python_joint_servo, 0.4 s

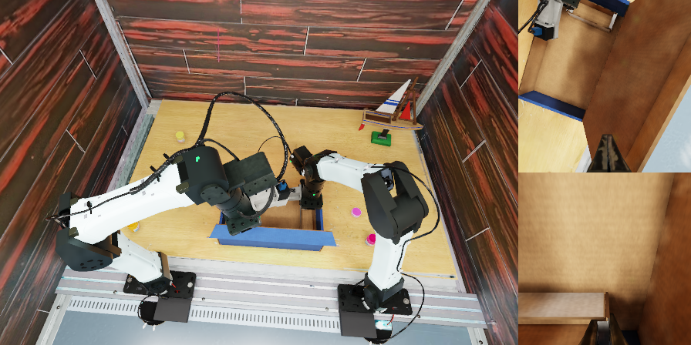R joints 32 110 70 -51 0 -58, 281 -124 24, -2 -1 -100, 100 2 -2, 8. L joints -68 81 94 -86 0 0, 108 52 270, 11 -26 -96, -92 -38 0, 0. Camera -159 16 883, 55 3 -84, 7 -100 1
right.servo_j([0.561, 1.919, 1.228, -0.889, -0.007, -1.020])
right.gripper.move(0.008)
left.servo_j([-1.178, 1.420, 1.644, -1.507, -0.006, 0.000])
left.gripper.move(0.000)

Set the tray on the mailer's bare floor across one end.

right.servo_j([0.563, 1.931, 1.218, -0.866, -0.008, -1.001])
right.gripper.move(0.000)
left.servo_j([-1.406, 1.418, 1.579, -1.523, -0.003, 0.002])
